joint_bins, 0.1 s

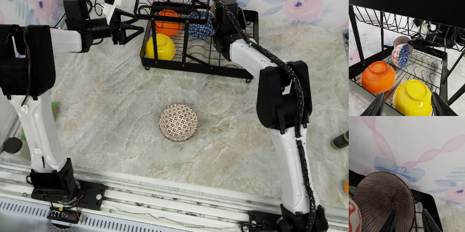R joints 25 149 121 6 32 -18, 665 -96 115, 93 -16 -33, 2 -88 48, 36. L joints 8 128 81 26 69 11, 533 213 145, 45 -88 -13, -87 -47 16, 63. Camera -39 -8 718, 42 7 -91, 16 -99 0

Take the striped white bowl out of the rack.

127 131 134 125 128 128 98 128 128 128 128 128 128 176
